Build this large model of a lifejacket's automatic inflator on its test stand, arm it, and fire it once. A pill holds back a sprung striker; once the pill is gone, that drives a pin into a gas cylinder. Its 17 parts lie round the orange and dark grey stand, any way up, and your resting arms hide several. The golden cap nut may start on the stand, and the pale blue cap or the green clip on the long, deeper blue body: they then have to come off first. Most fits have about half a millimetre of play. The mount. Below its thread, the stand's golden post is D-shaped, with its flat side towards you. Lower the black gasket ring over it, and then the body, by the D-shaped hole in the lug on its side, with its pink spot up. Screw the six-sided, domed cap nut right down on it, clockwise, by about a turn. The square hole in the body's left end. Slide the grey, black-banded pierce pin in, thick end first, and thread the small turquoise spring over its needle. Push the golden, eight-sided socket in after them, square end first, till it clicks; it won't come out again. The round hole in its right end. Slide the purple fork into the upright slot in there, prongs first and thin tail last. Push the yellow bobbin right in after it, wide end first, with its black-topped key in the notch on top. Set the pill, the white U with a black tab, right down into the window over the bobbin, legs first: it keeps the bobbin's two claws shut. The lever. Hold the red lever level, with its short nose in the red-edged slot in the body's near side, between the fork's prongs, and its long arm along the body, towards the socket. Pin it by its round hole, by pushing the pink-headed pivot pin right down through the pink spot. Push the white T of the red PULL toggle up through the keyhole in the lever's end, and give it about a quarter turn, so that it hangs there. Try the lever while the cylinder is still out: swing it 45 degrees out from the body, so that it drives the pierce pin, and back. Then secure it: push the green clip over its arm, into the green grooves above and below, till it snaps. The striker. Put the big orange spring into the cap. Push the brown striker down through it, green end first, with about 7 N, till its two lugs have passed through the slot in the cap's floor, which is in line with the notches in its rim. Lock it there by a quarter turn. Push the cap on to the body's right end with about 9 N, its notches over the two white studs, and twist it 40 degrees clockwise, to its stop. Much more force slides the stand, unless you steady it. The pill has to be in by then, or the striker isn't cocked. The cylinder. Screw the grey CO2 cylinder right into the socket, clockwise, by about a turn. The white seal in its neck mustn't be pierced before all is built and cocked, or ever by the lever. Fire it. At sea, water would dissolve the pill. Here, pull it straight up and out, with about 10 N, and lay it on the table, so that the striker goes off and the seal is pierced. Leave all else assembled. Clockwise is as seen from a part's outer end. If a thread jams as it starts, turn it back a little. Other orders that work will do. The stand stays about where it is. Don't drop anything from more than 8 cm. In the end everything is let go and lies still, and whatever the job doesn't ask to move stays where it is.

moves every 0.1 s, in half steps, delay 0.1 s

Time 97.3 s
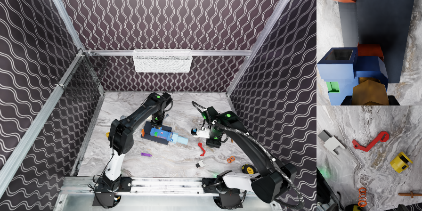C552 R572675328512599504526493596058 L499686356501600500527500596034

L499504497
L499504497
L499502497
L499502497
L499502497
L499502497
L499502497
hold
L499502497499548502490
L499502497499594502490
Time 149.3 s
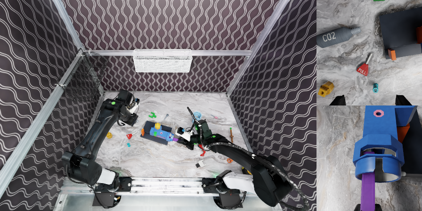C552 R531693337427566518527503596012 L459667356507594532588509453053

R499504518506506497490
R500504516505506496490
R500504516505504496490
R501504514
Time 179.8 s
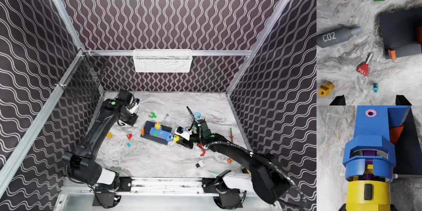C552 R530693339428567521528500596038 L459667356507594532588509453054

R487498511
R488498512
R487498511
R486498512
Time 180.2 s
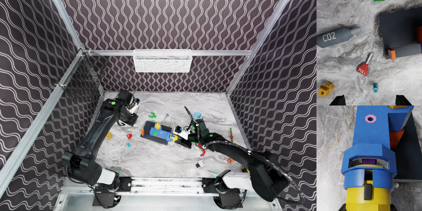C552 R528694340429567521529500596038 L459667356507594532588509453054

R487498511
R489500507
R489504503498500499490
R492504502
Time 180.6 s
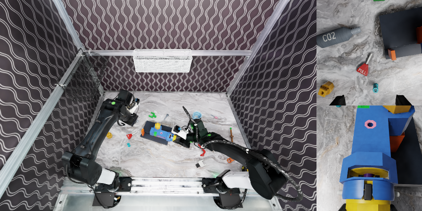C552 R526694340429567522529500596038 L459667356507594532588509453054

R494502503
R500500500
hold
hold
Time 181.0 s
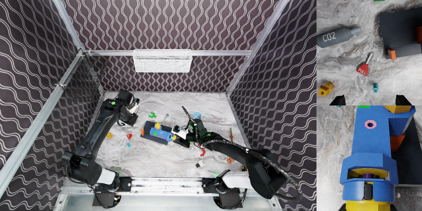C552 R526694340429567521529500596038 L459667356507594532588509453054

hold
R500500500500500500516
R500500500500500500516
R524486495500500500515
R548472489
R570482479493512491500
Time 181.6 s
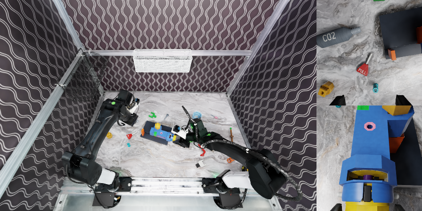C552 R528692341429567522530500596051 L459667356507594532588509453054

R582494474488522486500
R586522465479528481493
R595550465473536475493
R603566463468540472490
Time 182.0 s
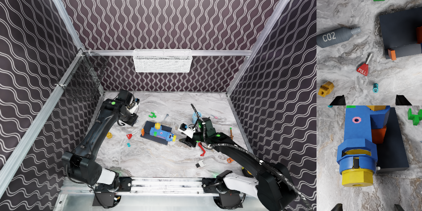C552 R537687340433568529539499592048 L459667356507594532588509453054

R606574458467542469494
R606572458467544469492
R605568455469544470494
R605568455468544472500
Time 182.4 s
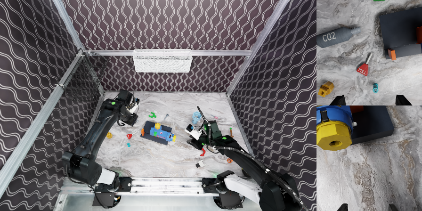C552 R552693338450579535559502581038 L459667356507594532588509453054

R606568453468544472500
R578558458471532478500
R571554458473528479500
R566550458474526480500
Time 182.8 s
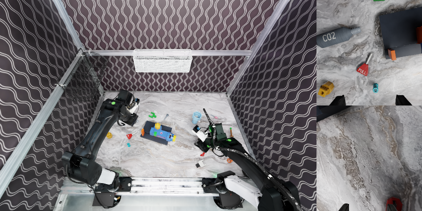C552 R562697336462585536571502570038 L459667356507594532588509453054

R566550458476526481500
R552544459479520485500
R545542459480516486500
R541538462481516489500
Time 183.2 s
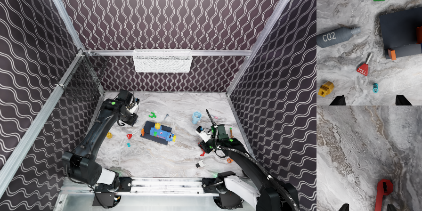C552 R569700335471589535579501562038 L459667356507594532588509453054

R541538462481516489500
R538536462481514489500
R535536460483512490500
R534536462483512490500
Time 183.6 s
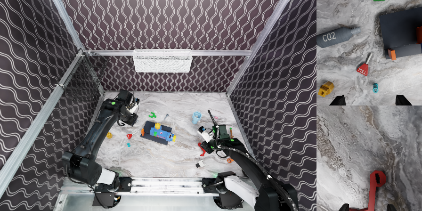C552 R573701335477591534583500557038 L459667356507594532588509453054

R533536459482512492500
R529534462482510492500
R522532462483508493500
R518530462483506493500
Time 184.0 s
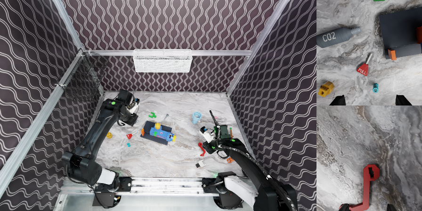C552 R576702334480592534585499553038 L459667356507594532588509453054

R515530462484504495500
R512530463484504495500
R512528463486502496500
R511524469488502497500
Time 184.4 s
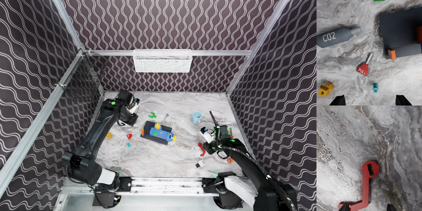C552 R577704333481593531585499553038 L459667356507594532588509453054

R508512482492502498500
R504504493
hold
hold
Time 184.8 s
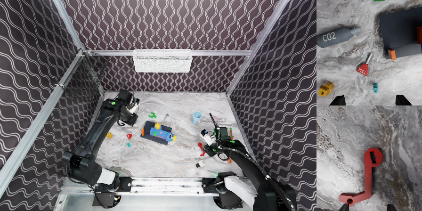C552 R578706329483595527586501551038 L459667356507594532588509453054

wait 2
R494518506
R489534510
R487538513502498501500
R488532521
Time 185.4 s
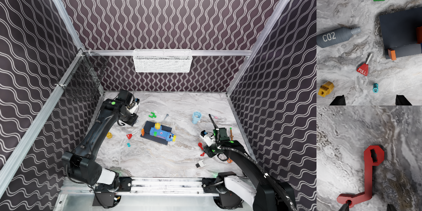C552 R578711328483596524586502551038 L459667356507594532588509453054

R488522528508498502500
R488518528508500502500
R489518523508500502500
R489510519506500501500
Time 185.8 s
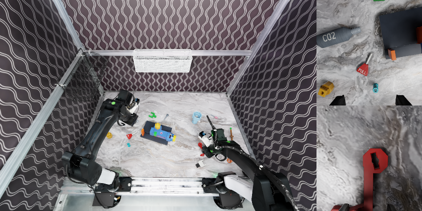C552 R577714330483595525586502552038 L459667356507594532588509453054

R489510519506500501500
R489512519
R490516517
R492516514
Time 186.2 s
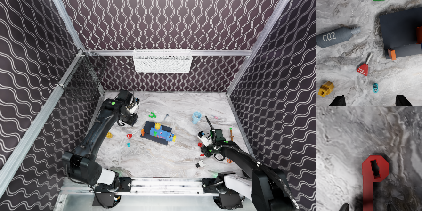C552 R576717331483595526586501552038 L459667356507594532588509453054

R492508514
R492502514
R493500512
R492500509
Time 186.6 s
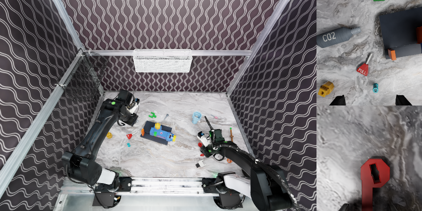C552 R576717332483595526586501552038 L459667356507594532588509453054

R493502508
R493502508
R494502506
R498500503
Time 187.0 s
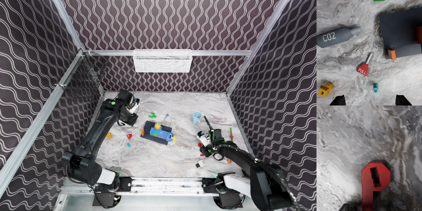C552 R576718333483595527586501552038 L459667356507594532588509453054

hold
hold
hold
hold
R500500500500500500462
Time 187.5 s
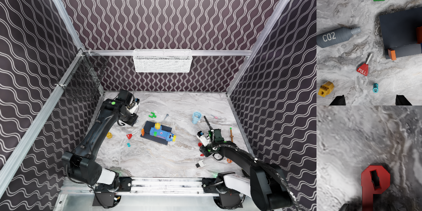C552 R575718333483595528586501552038 L459667356507594532588509453054

R500500500500500500462
R500500500500500500485
R500500500500500500491
R500500500500500500491
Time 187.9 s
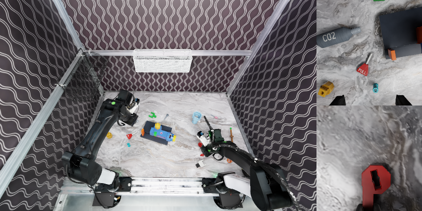C552 R575718333483595528586501552009 L459667356507594532588509453054

R500500500500500500491
R498474499 L513496498490498485500
R497448501 L525492496481496473500
R482424508513492498491 L535488495474494461500
R466408519524484498491 L539490493470490457500
R471432511520484498491 L533496487474492466500
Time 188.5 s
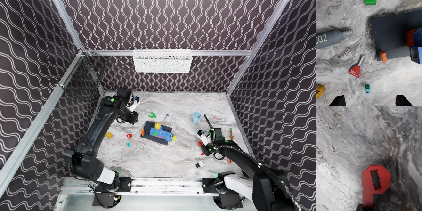C552 R573709334481593533583497555009 L462666356519595526589494455054

R468440511522484494491 L538494483470492464500
R460438516527480493491 L542490483468492460500
R467444517525484494491 L532492489473494468500
R465432528533484496491 L533492487472492465500
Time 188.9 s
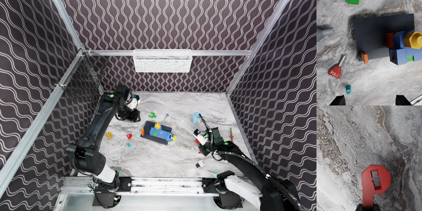C552 R566703334479589540575489565009 L467665356533593516588475460054

R460426532537482496491 L538490483468492460500
R445414538547476495491 L543484486465490454500
R439404545553472496491 L548482486462490450500
R438400550555472497491 L550482485461490447500
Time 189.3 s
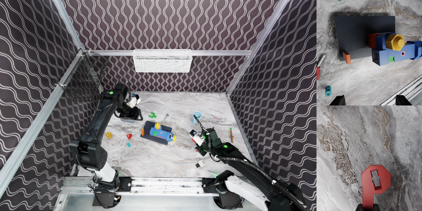C552 R559696335476584549567477571009 L471664355548587506584456468054

R439398552557474498491 L553478485461490447500
R436396550559472498491 L553474485462490445500
R433392551561472499491 L552472486461490444500
R433388551563472500491 L551472488461490444500
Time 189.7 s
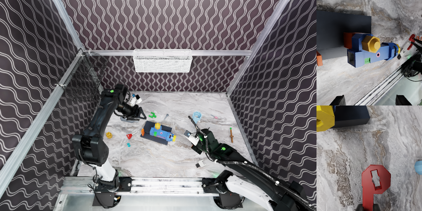C552 R551690338471575559555463575009 L477662354564577498574437478054

R433386551562472501491 L549476487459490443500
R429388549562470501491 L552480486456490444496
R428388548562470501491 L552478486456490444500
R424388546562468501491 L551476493457490442500
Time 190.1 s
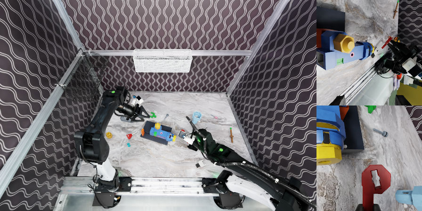C552 R541681341461561569539443572009 L484660352582557490557418495051

R425386544562468504491 L550474494458490441500
R424384543564468505491 L545472499461490444500
R421380540566468506491 L542470499465492449500
R420380537566466506491 L536466498474494457500
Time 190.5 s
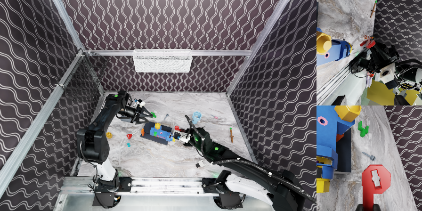C552 R532675346452547574526427563009 L490660352592536488538408514051

R424380534563466507491 L528462496480496463500
R442388528552474510491 L517460494489498471500
R446392524549476511491 L513460494494500475500
R451398520547478511491 L511466493494502478500
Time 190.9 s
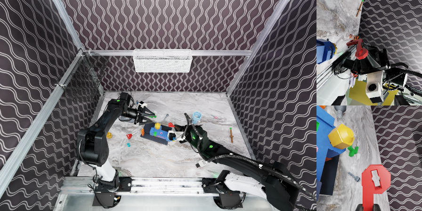C552 R524669348442535574516416552009 L493658353596526490528406521051

R453406521543478509491 L511472490493504480500
R462412517538482511491 L509476489492504482500
R468414516535486511491 L507476488494504483500
R472416516534488513491 L506476485495504485500
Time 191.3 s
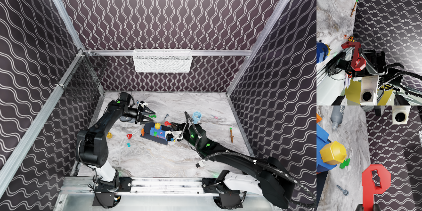C552 R519667349436529571510411545009 L494658353597522490524406523051

R474422517532490512491 L506474485496504486500
R475424518531490511491 L506474485496504486500
R476422516531490511491 L505480487495504488500
R482424515527492513491 L503486490495504488500
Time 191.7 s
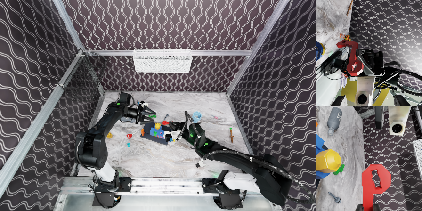C552 R516665350432524569507408539009 L495656353598519490520405525051

R487428513522494513491 L505488491495504488500
R490434513520498514491 L506488490495502488500
R493436512518498513491 L505486491497502489500
R493438512516498512491 L505484496499502490500
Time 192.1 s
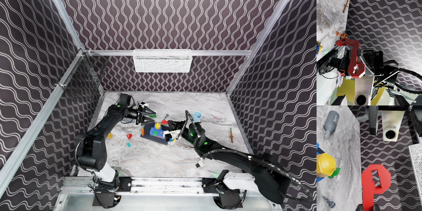C552 R515664350431521569508407536009 L495656352598515489517405528051

R493440512516498512491 L503484499501502494500
R494448510515500511491 L501490498
R497466505510500506491 L500494496
R499488502 L500494496
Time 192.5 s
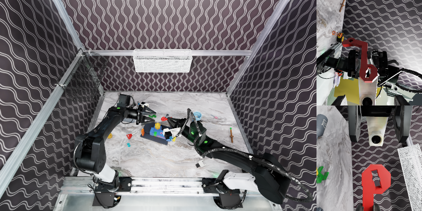C552 R514657352429514569512406531009 L495655352599513489515405528051

L501496498
hold
hold
hold
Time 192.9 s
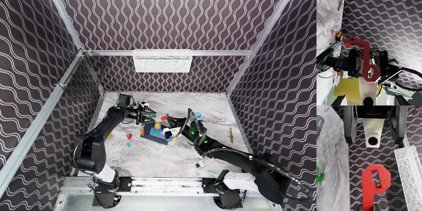C552 R514656352429512570512405529009 L496654352599512489514405527051

hold
L504500500
L510500499
L513502498
L514504499
L516504505
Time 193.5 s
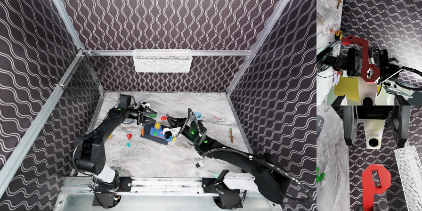C552 R514656352429512570512405529009 L497654350599511487514405527051

L518504506502496501500
L519504507503496502500
L521504508503494502500
L523504511505492503500
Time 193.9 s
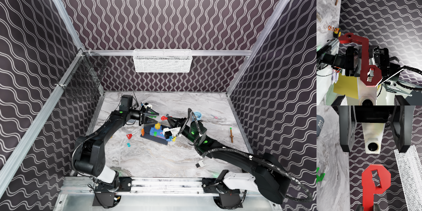C552 R514656352429512570512405529009 L500654349598510485513405527051

L525508512505490503500
L525506517504490505500
L522506518504490505500
L521506519503490502500
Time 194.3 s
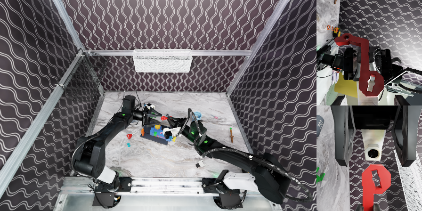C552 R514656352429512570512405529009 L504654348598510484514405527051

L519508518503488502500
L519510518502488504500
L518510520502488504500
L513508521502490504500
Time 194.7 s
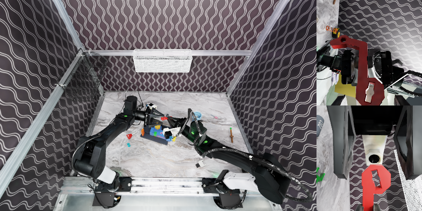C552 R514656352429512570512405529009 L507654347598510485514404526051

L507508523501490503500
L503510523501490503500
L503510523501490503500
L503512523501490503500
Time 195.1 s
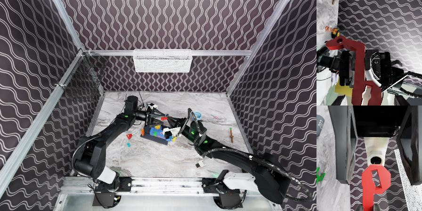C552 R514656352429513570512405529009 L508654347598510485514404526051

L503512523501490503500
L502512520501492503500
L501512514501494503500
L501510510
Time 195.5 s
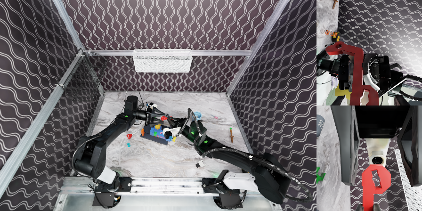C552 R514656352429513570512405529009 L508654349599511488514404525051

L500506504
hold
hold
hold
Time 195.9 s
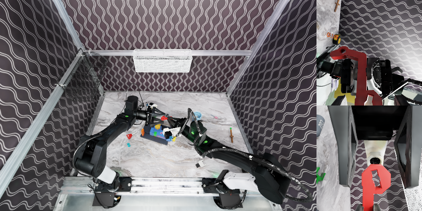C552 R514656352429513570512405529009 L508655350599512489514404526051

L498500499500500500460
L500500500500500500460
L501500498500500500469
L501500498500500500475
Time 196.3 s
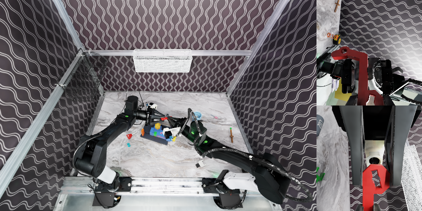C552 R514656352429512570512405529009 L508655350599512490514404526025

L500500500500500500475
L498500499500500500475
R500502500498500499521
R500502500498500499521
R517500482500500500517
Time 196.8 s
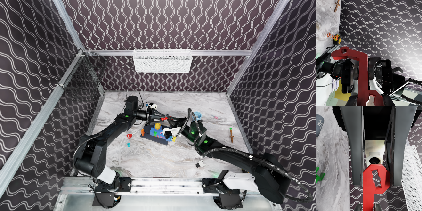C552 R514656352429513570512405530027 L508655350599512490514404525025

R536494466
R553492450
R562496439
R540510456
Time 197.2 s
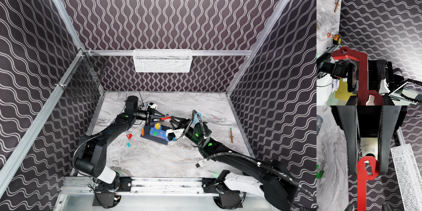C552 R520652346430509571515405527028 L508655350599512490514404525025

R520526474494498494500
R505536491492498493500 L487500495502502501490
R502538492492498493500 L474502489506502501490
R502532492494498494500 L464502481511502502490
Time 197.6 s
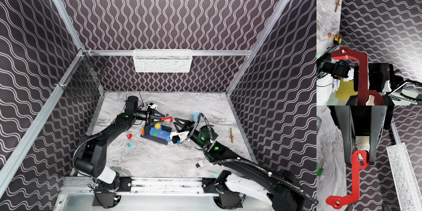C552 R523651344430509571515405527028 L507656350599513490515404525025

R502530492494498494500 L459496476515504502490
R501522494495498497500 L461494468518506501490
R500510496 L463494464518508501490
L465492465518508501490
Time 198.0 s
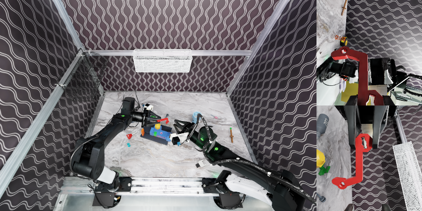C552 R523655343430514570512405530028 L501659348598516491518403519025

R501496498 L465488465518510501490
R501494498 L466482466521510500490
R500494500 L466480466522510499490
R500494500 L466488464520510498490
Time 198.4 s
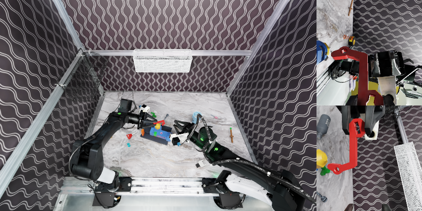C552 R523655343429514570512405530028 L496660346597521491522403509026

R500494500 L467490462518510497490
R500494500 L465490461520510498490
R500496500 L462492462522508499490
L457498459525508501490
